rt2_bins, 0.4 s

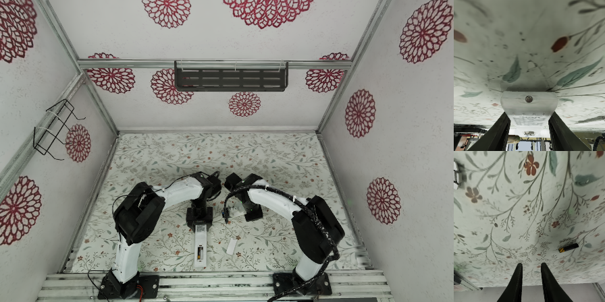R 244 -152 67, 8 -23 -97, 99 16 5, 26. L 201 65 18, -36 0 -93, 3 -100 -2, 49. Camera -107 -26 915, 62 -2 -78, -2 -100 1

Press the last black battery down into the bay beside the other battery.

0 150 122 127 124 114 71 167 128 128 128 128 128 128 160
